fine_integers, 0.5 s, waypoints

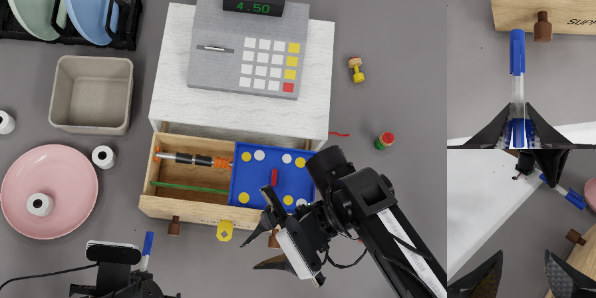R 194 -55 191, -40 72 -57, 82 56 13, 38. L 146 132 142, 36 -13 -92, -5 -99 12, 9. Camera 160 5 907, 28 0 -96, 6 -100 2
19368,-5451,19130,-9866,-20331,-6839,3792,14565,13162,14246,29596,-358,5634,929

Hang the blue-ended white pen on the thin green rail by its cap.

20066,-510,18789,-8542,-21166,-6551,3730,13552,12953,15115,29466,-5003,9015,0
